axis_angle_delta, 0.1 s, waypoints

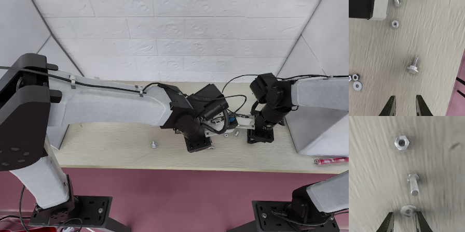R 240 -238 16, 5 7 -100, 98 -20 3, 28. L 201 -61 63, 23 -33 -92, -96 -22 -16, 26. Camera -85 12 569, 60 3 -80, 3 -100 -1

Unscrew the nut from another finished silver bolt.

right position: 1.4 0.5 3.6; rotation: 0.38 0.90 -0.21 0.7
left position: 0.7 -0.9 0.3; rotation: 0.58 0.45 -0.68 6.6; gripper: 2.6
